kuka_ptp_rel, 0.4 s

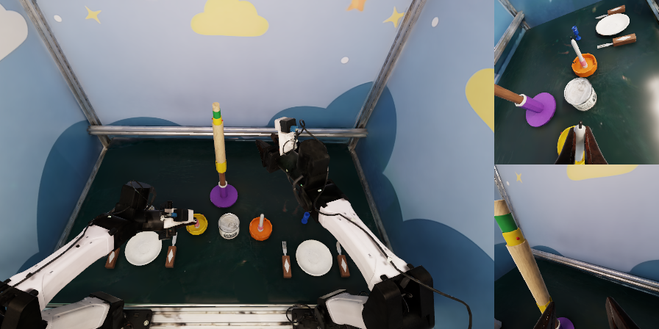R joints 19 74 61 8 -13 3, 400 -125 359, 84 53 -10, 52 -85 -9, 49. L joints -18 68 39 -16 45 60, 245 96 167, 25 -82 -51, -93 -6 -36, 11. Camera -125 -53 885, 64 -2 -77, -1 -100 2

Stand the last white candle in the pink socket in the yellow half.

R: GRIP(49.9)
L: PTP_REL {A1 5.58, A2 3.51, A3 -6.97, A4 23.26, A5 3.44, A6 -20.81}
L: GRIP(6.7)
